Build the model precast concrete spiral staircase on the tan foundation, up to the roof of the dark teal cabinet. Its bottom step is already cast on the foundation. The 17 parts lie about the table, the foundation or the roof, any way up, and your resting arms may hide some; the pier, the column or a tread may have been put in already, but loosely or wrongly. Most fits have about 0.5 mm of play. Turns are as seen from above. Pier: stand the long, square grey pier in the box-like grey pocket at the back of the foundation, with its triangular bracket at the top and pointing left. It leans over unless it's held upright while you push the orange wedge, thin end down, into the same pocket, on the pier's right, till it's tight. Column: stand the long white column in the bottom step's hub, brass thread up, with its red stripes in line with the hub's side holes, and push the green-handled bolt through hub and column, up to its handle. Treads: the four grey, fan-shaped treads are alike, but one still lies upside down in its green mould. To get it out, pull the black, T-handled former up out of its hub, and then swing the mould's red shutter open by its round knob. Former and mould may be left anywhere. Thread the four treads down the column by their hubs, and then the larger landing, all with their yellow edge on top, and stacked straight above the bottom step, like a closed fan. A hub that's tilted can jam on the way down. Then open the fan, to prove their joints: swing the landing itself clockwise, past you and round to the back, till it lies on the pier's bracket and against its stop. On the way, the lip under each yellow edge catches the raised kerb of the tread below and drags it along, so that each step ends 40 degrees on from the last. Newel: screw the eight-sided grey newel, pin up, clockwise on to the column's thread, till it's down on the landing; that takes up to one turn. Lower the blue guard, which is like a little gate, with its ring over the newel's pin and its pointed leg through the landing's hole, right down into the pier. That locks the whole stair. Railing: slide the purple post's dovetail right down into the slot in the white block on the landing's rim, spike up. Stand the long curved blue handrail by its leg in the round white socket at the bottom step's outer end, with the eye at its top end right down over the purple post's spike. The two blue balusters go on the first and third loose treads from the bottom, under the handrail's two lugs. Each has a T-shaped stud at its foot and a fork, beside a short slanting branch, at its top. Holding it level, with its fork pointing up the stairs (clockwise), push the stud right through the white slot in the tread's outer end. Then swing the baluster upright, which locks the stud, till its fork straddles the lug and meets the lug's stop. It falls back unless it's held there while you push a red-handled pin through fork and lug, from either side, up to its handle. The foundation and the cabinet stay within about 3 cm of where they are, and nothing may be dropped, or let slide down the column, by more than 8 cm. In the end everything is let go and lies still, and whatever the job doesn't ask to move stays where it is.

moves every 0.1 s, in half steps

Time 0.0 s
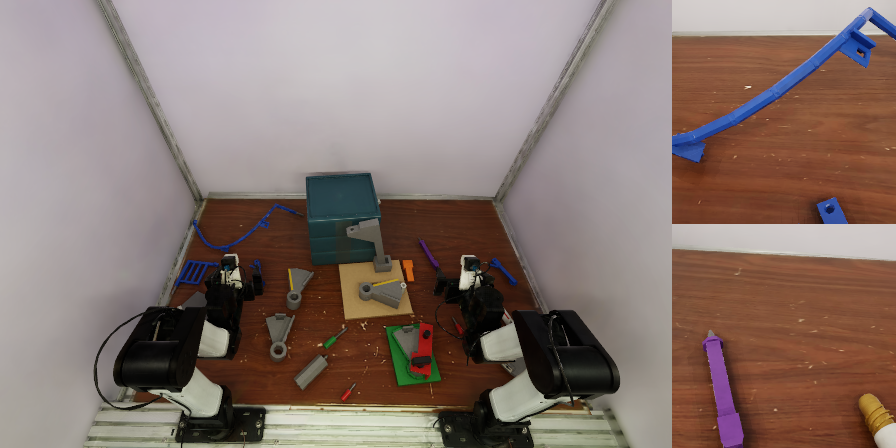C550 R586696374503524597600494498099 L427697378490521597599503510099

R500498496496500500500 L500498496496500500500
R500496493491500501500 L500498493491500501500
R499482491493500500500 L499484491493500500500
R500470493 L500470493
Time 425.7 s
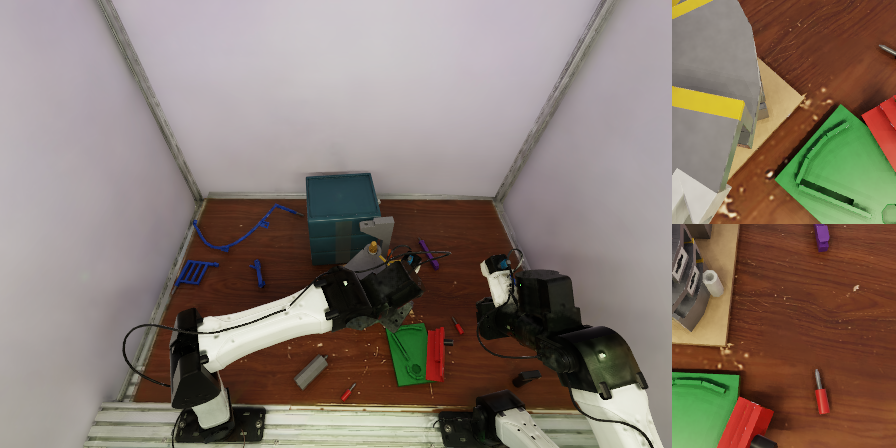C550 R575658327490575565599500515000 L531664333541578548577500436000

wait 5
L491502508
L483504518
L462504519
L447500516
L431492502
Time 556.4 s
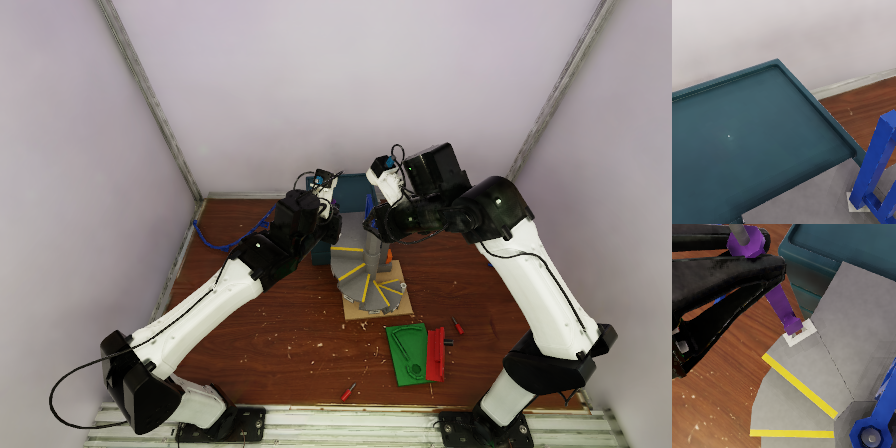C550 R515624357448571548580521557027 L498633378538533586592497461016

R498500501494504494500
R500500500497502495500
R497494502
R497492502
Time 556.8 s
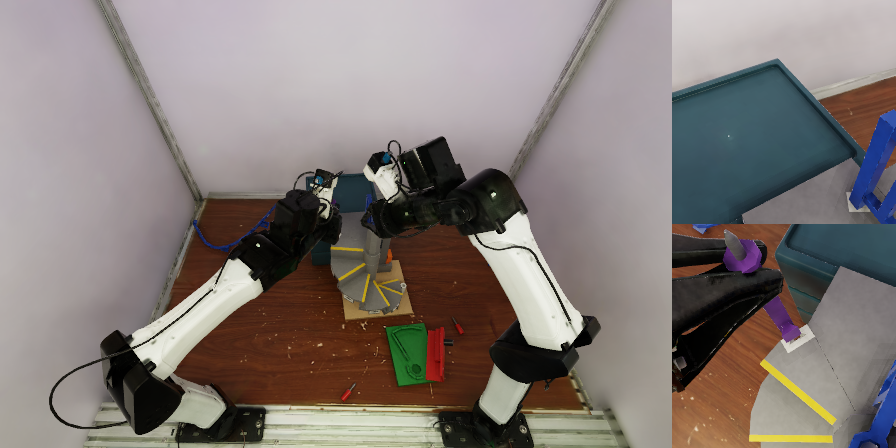C550 R514623358449572548580520556027 L498633378538533586592497461016

R498496501
R501502494
R503504493
R501502494
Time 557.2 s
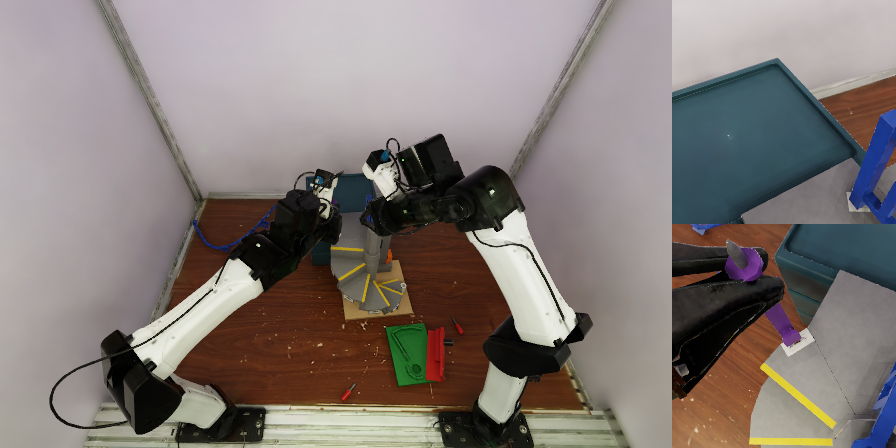C550 R514623359449572547581520556027 L498633379538533586592497461016

R501500494
R501500494
R502498496
hold
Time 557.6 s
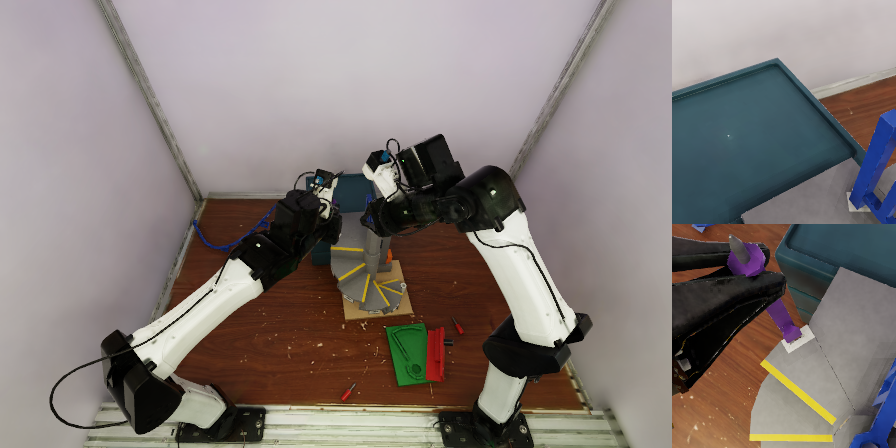C550 R514623358450572547581520556027 L498633379538533586592497461016

hold
hold
hold
hold
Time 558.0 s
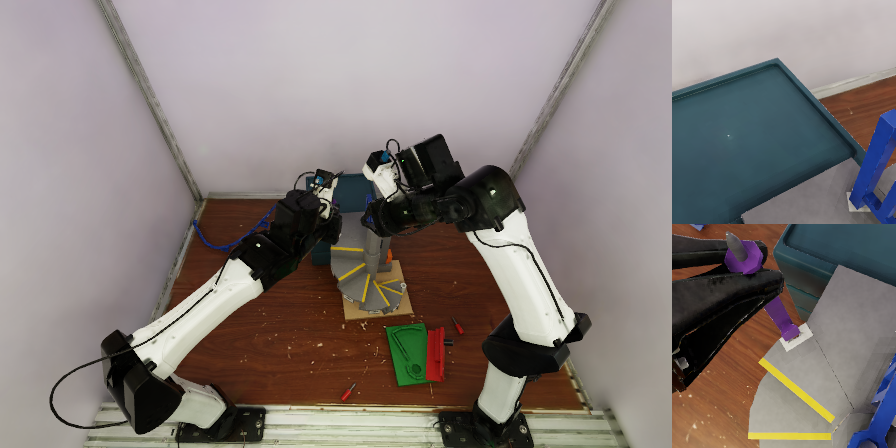C550 R515623358450573547581520556027 L498633379538533586592497461016

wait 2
L498502501502502499490
L498504504503502501490
L497510507
L493518507502502503490
L491524505
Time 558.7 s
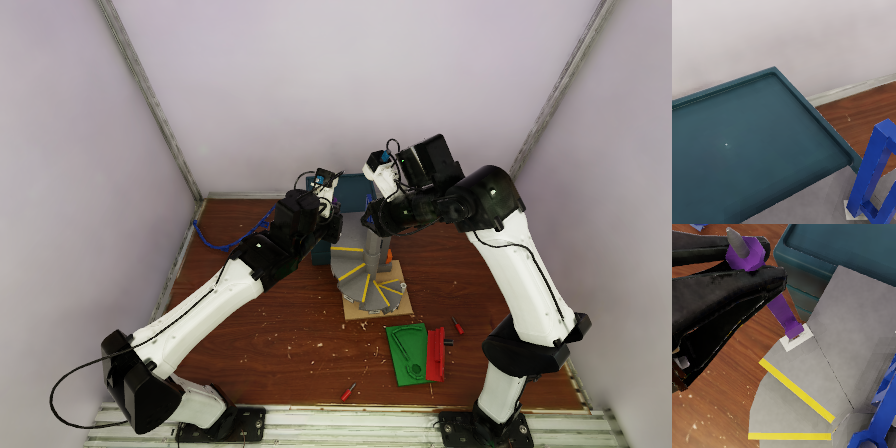C550 R514623358450573547581520556027 L499633379539531587591497459016

L493524504
L492518502
L490514504
L490514504
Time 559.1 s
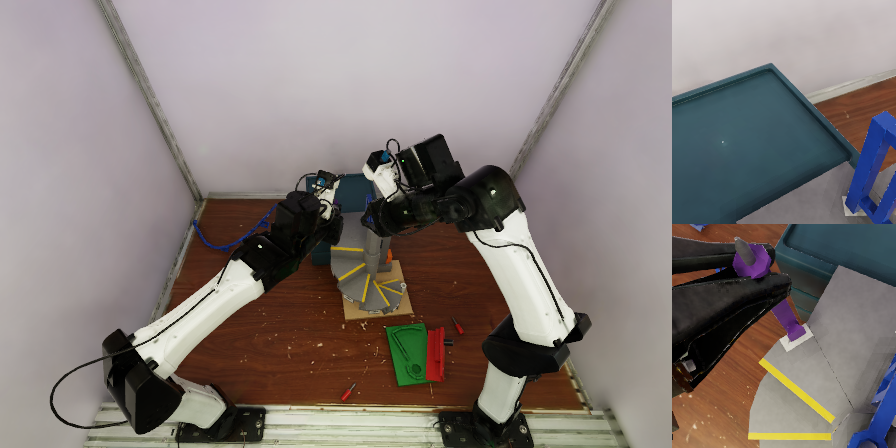C550 R514623358450573547581520556027 L499634379540531586591498459016

L490516504
L489512502
L493506500
L496498498
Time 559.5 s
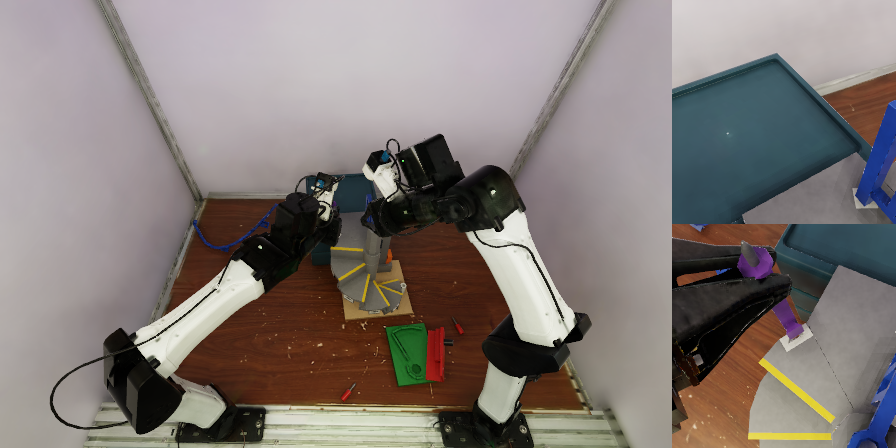C550 R514623358450573547581520556027 L498636380539533586591499459016

L498496497
L498496497
L498496497
L498496497
L498496497
hold
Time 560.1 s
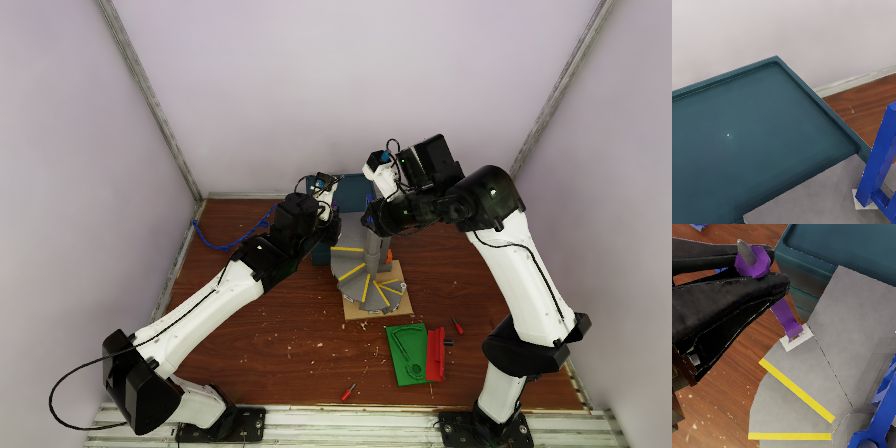C550 R514623358450573547581520556027 L498635379539532586591499459016

hold
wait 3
L500508500
L501512502
L501516502
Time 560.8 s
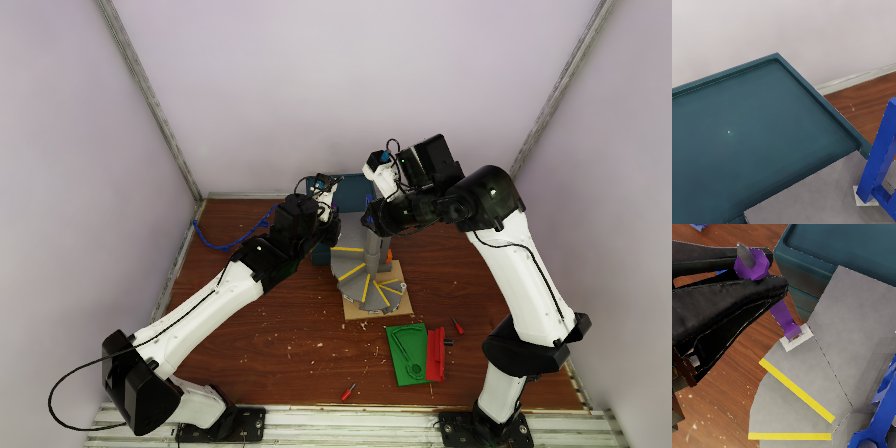C550 R514623358450573547581520556027 L497636379539532586591499459016

L501516502
L501514502
L501510502
L501510502
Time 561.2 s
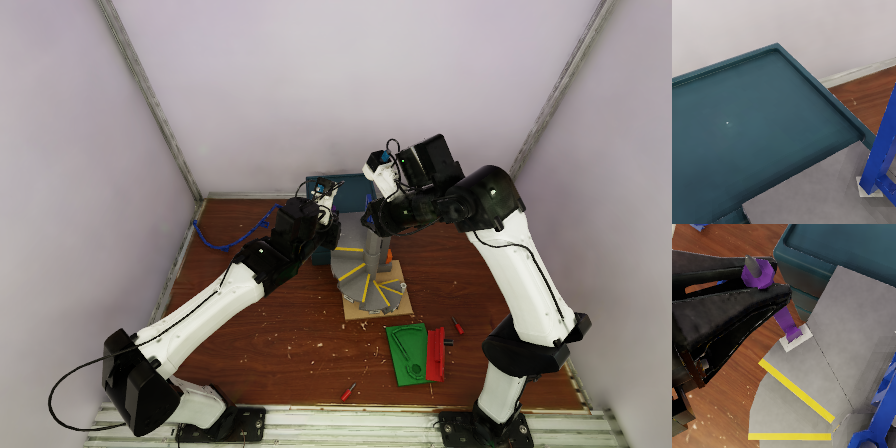C550 R514623358450573547581520556027 L497639379539533586591499459016

L501508502
L501510502
L501510502
L501508502
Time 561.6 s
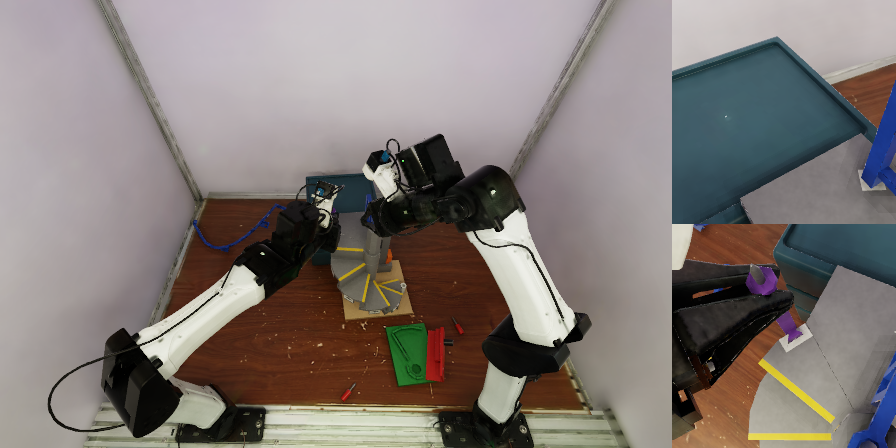C550 R514623358450573547581520556027 L497642379539533586591499459016

L501510502
L501510502
L501508502
L501512502
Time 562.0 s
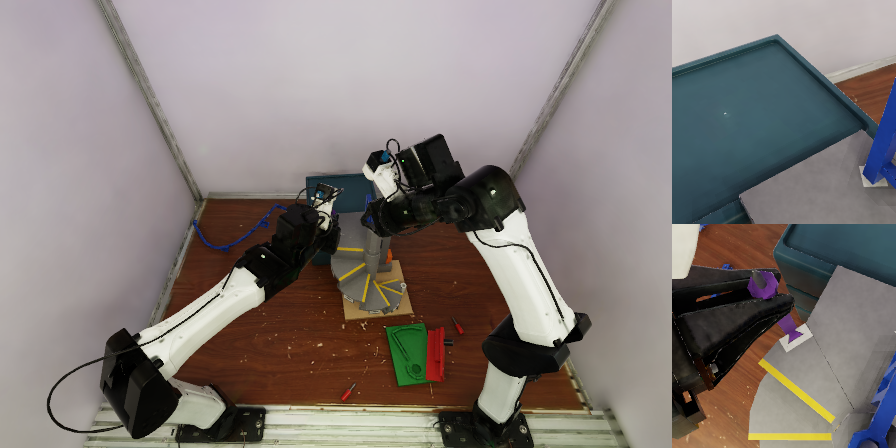C550 R514623358450573547581520556027 L497643379539532586591499459016

L501518502
L501522502
L501522502
L502522503
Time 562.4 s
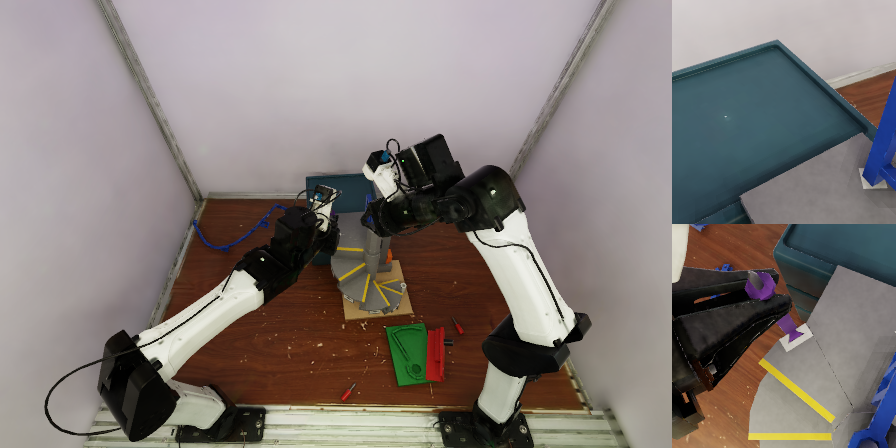C550 R514623358450573547581520556027 L497643379540530587591499459016

L502522503495500503490
L502522503495500503490
L502522503495500503490
L502522503495500503490
L502522503495500503490
L504522502495500503490
L504522502495500503490
L504520502495500503490
L504520502495500503490
L504520502495500503490
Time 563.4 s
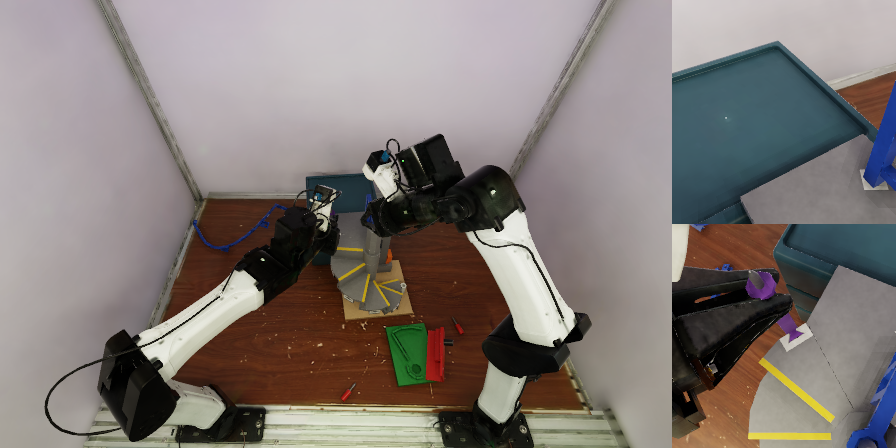C550 R514623358450573547581520556027 L497643379540530587591498459016

L500500500500500500490
hold
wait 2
L500500500500500500519
L500502500500500500519
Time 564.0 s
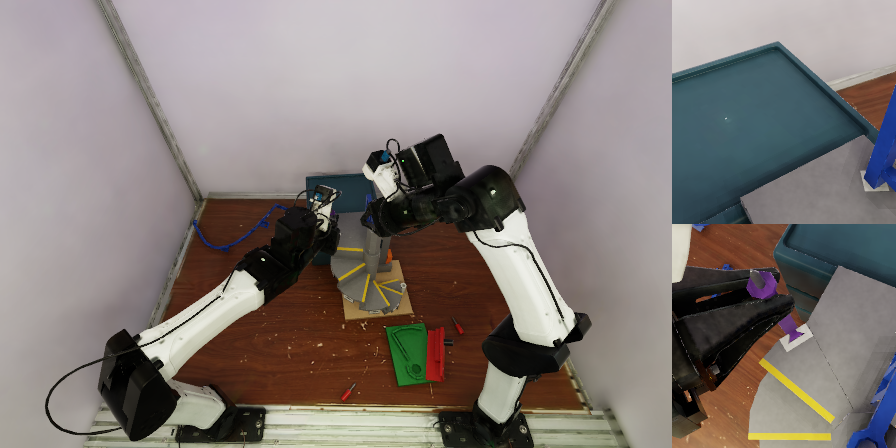C550 R514623358450573547581520556027 L497644379539530587591499459025

L500500500500500500516
L499484498
L499470498506500494500
L499468498506500494500
L499470498506500494500
L497470499507500496500
L497470499507500496500
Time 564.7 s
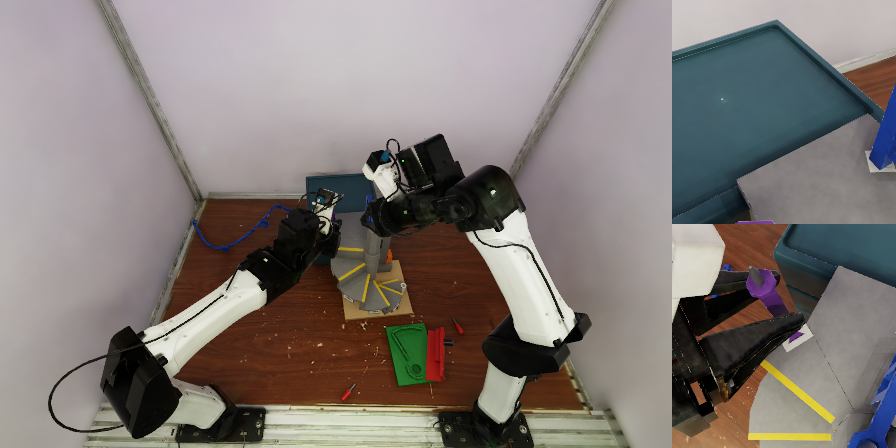C550 R514623358450573547581520556027 L497646379539533586591499459034

L497472499507500496500
L499478498504500495500
L500486500
L501494502
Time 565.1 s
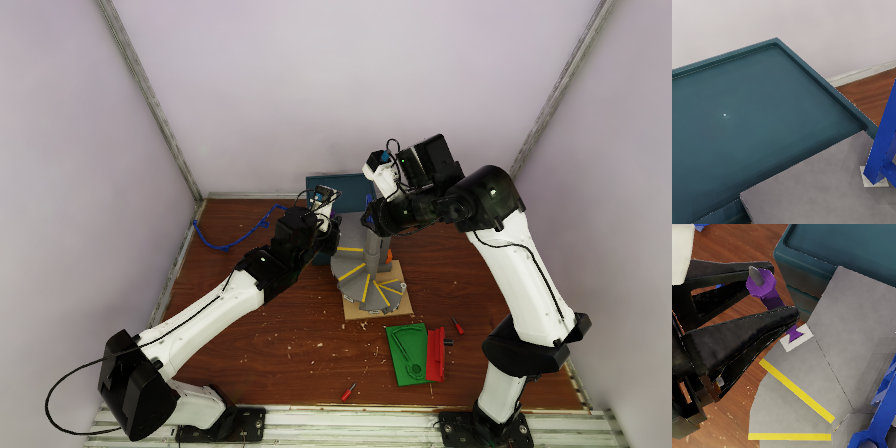C550 R514623358450573547581520556027 L497643379540530587591499459034

hold
hold
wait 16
R525498494 L492500479
R551494487500496500500 L485498457499502503500
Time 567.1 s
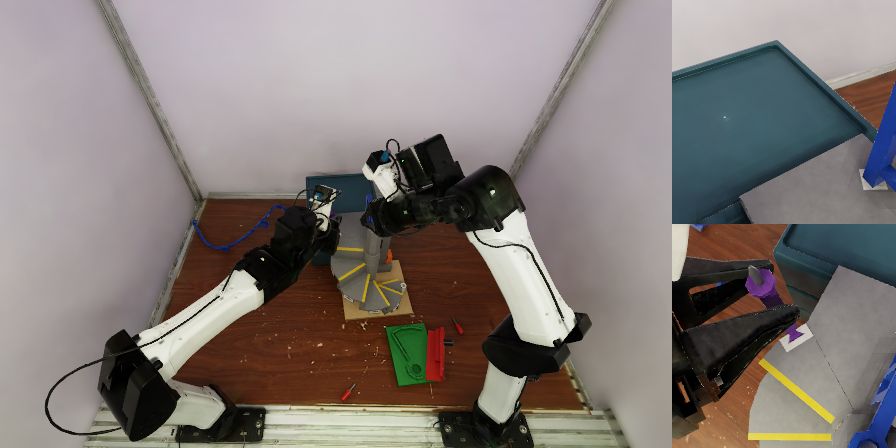C550 R515624358450573547581520555027 L497642379540530587591498459034

R576488482 L468498444500506504500
R593474476 L452502440501508506500
R568476473503494501500 L463510455500508507500
R549486470500494500500 L453534470500514512500
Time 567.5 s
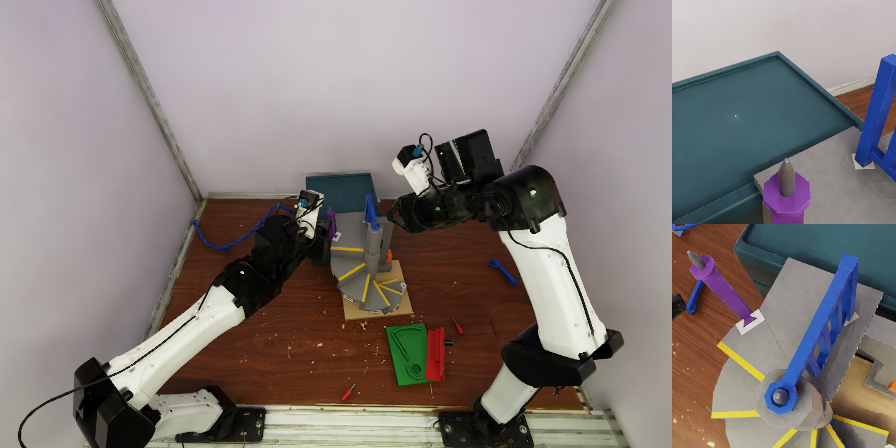C550 R528619358451571550582519553027 L491638372543525587590498457034

R537498477496494498500 L439558481501518513500
R526504482494496499500 L450558484499516514500
R520504483494496499500 L456542482505518511500
R509502480497494499500 L458530486510522508500
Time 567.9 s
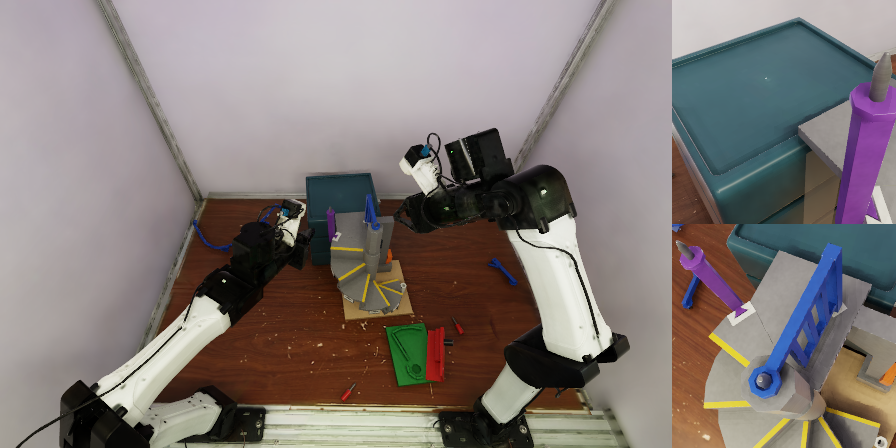C550 R531620358451572550582519554027 L481645371545528585588502453034

R506500480497494499500 L445544487509522511500
R507500481 L435548493509520511500
R508500483 L444546492509524511500
R508500483 L453542492511524510500
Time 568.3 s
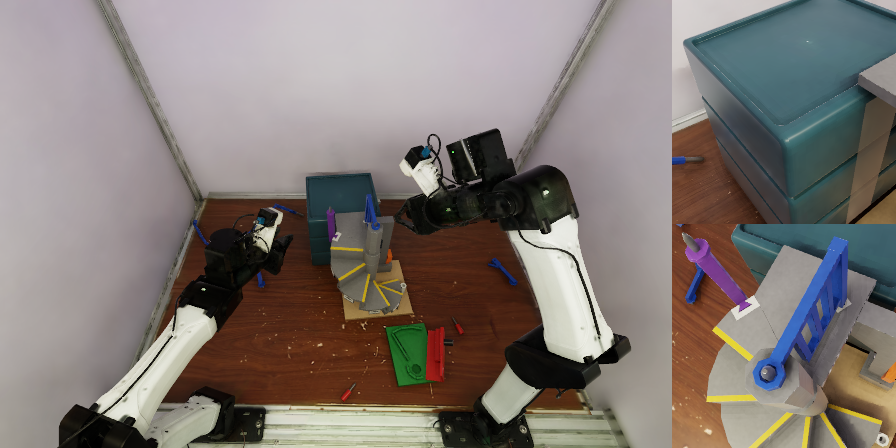C550 R531619357450572548581519555027 L467652373546528584587506450034

R507500489 L454544493512526512500
R503502493 L455544495512526512500
R500504500 L452544499512524512500
R499506503 L454552505510524513500
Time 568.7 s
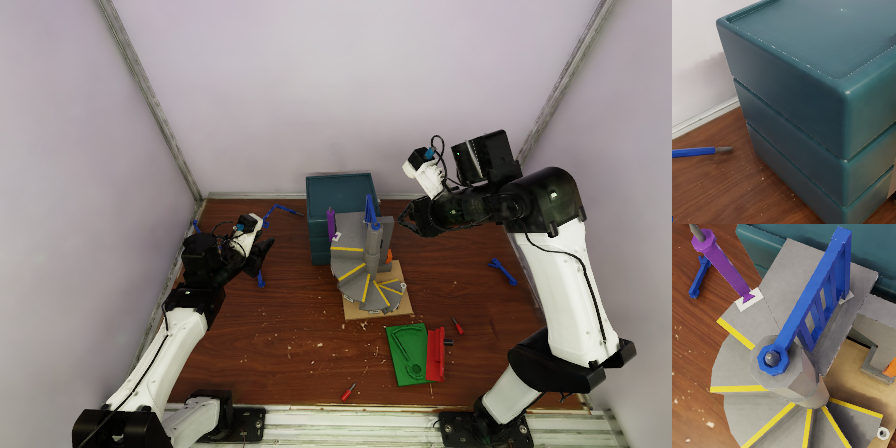C550 R532619355450572548581520556027 L455658375549525583584512447034

R498504504 L455562507509524511500
R498504504 L453564508507524512500
R498500504 L471552502508522509500
R498500504 L473548505508520509500
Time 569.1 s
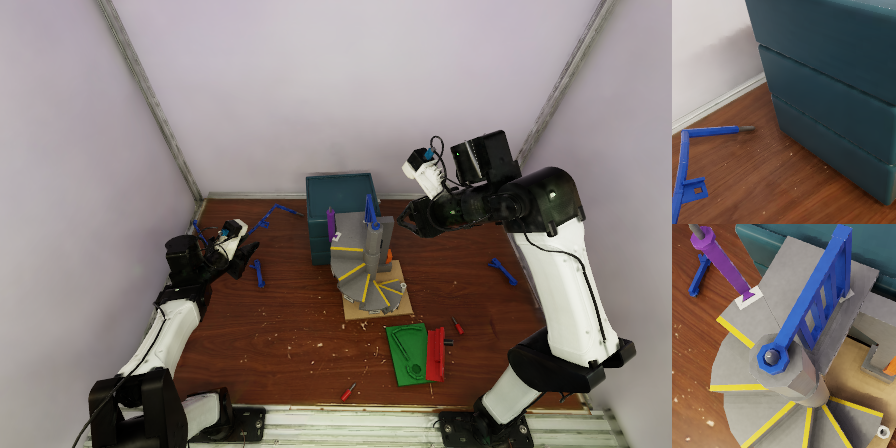C550 R532619355450572547581520556027 L444666378552526581580516443034

R498500504 L469552507508520509500
R498500504 L457564515504518510500
L466554509502516508500
L470548512505516509500
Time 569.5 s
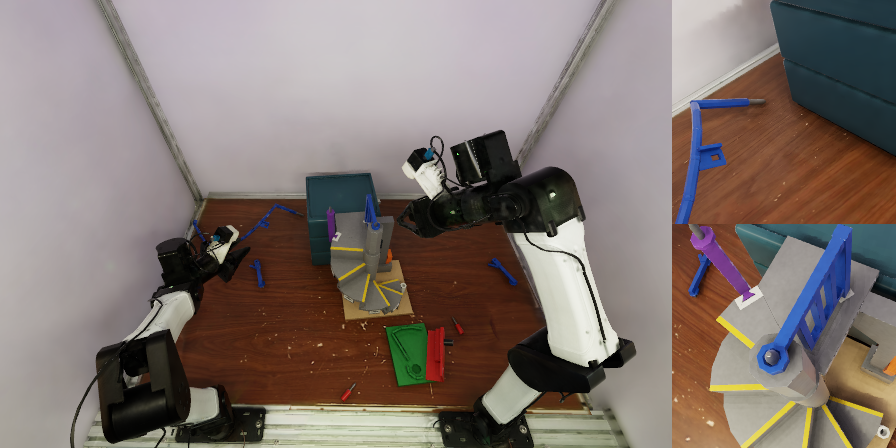C550 R532619355450572547581520556027 L436676381555528579578518440034

L469538519510518508500
L456544527510516508500
L468540520507514507500
L472542519507516507500
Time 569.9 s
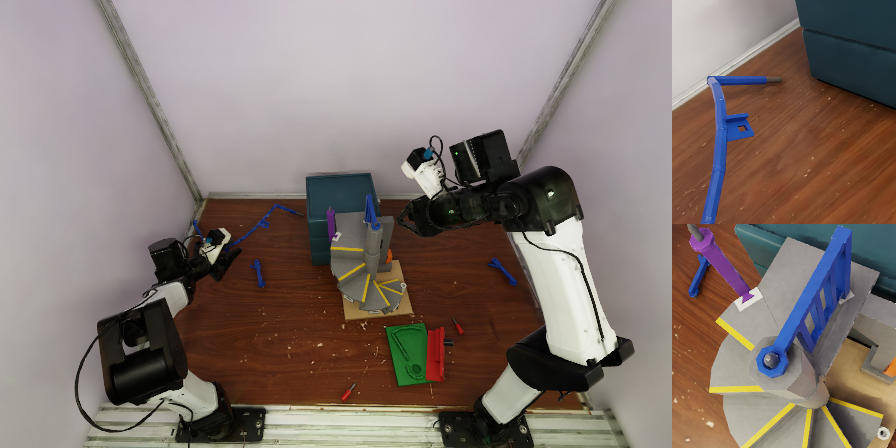C550 R532619355450572547581520556027 L428683386557528577575522437034

L472542524507518507500
L463554532504516507500
L472550519502514503500
L481546514501514502500
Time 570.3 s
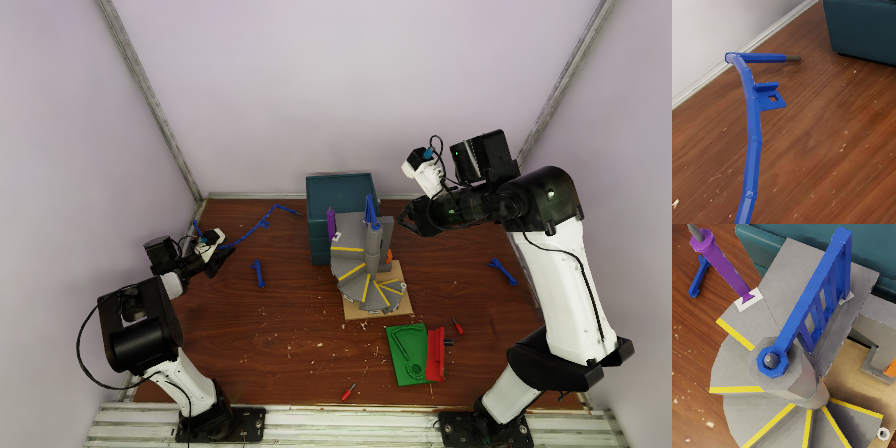C550 R532619355450572547581520556027 L421690392559528576571527435034

L488540512500514500500
L488540515498512501500
L491542508494510499500
L497540502493510497500
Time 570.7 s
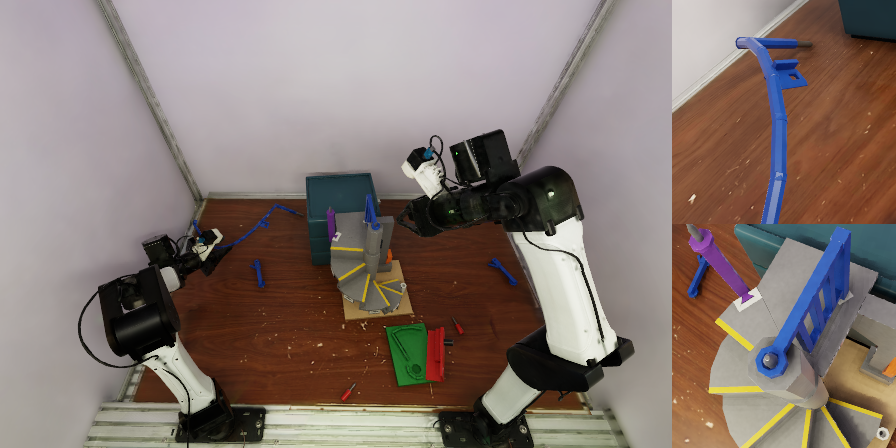C550 R532619355450572548581519556027 L416694396560528575568531434034

L501532497492508495500
L504530495492508495500
L504526495491506494500
L502528496491506494500
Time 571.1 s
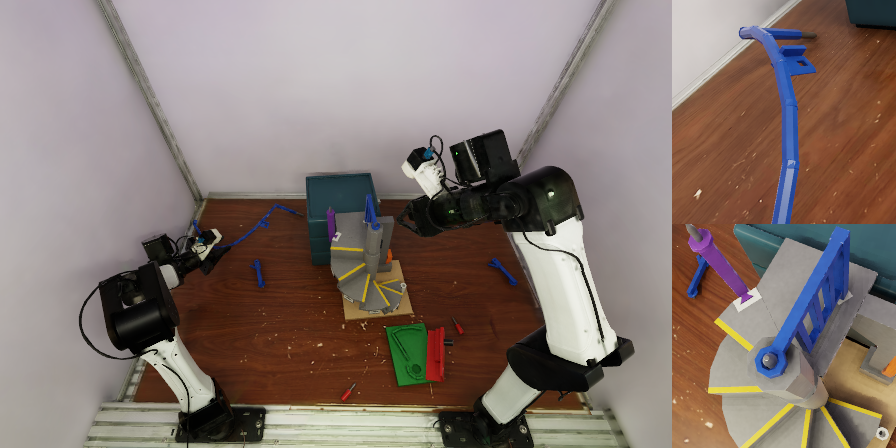C550 R532619356450572548581519555027 L415696398560528575567532433034

L502530496490506492500
L502532496490506492500
L506528494490506492500
L508524490490506492500
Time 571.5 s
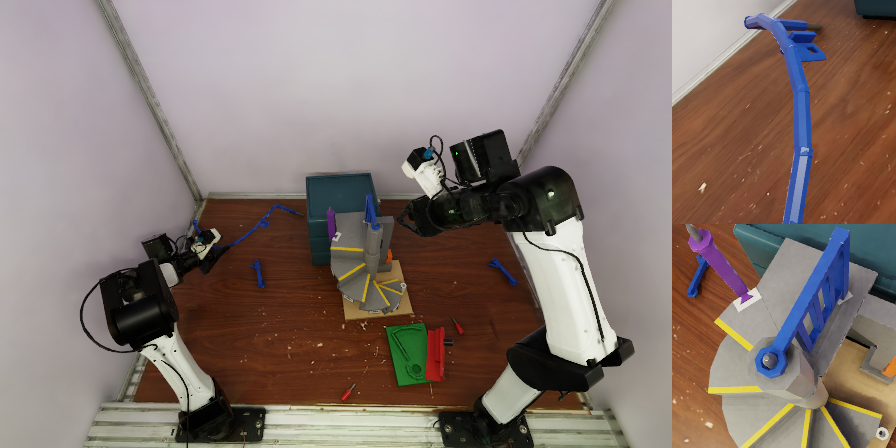C550 R532619356450572548581519555027 L413698400561528574567532433034

L512520488490506492500
L512518485490506492500
L512520485490506492500
L512520485490506492500
